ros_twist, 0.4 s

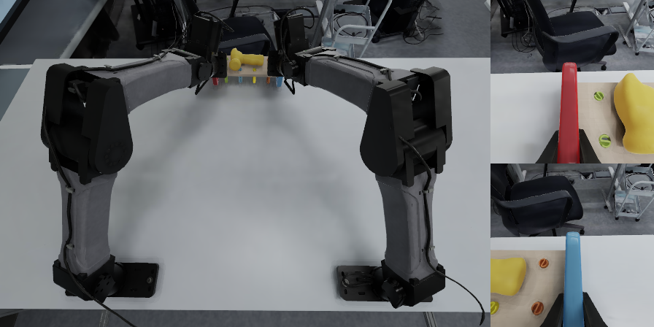R 615 -105 87, 79 -1 -62, -1 -100 0, 16. L 613 114 85, 79 0 -62, -1 -100 -1, 16. Camera 60 2 563, 40 1 -92, 1 -100 -1

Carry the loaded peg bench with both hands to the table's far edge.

right_twist: {linear: {x: 0.001, y: 0.001, z: -0.001}, angular: {x: 0.01, y: -0.01, z: 0.00}}
right_gripper: {position: 0.001}
left_twist: {linear: {x: -0.001, y: 0.000, z: 0.000}, angular: {x: 0.00, y: 0.01, z: 0.00}}
left_gripper: {position: 0.000}
